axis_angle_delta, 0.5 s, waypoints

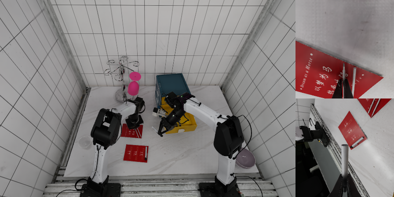R 252 -5 170, -39 59 -71, 49 -52 -70, 9. L 366 145 16, -1 0 -100, 37 -93 -1, 2. Camera -125 73 906, 64 -1 -77, -1 -100 1

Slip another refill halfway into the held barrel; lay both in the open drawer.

right position: 0.0 0.0 0.0; gripper: 0.0
left position: -0.5 -1.0 8.1; rotation: -0.60 -0.65 0.46 24.0; gripper: 0.0
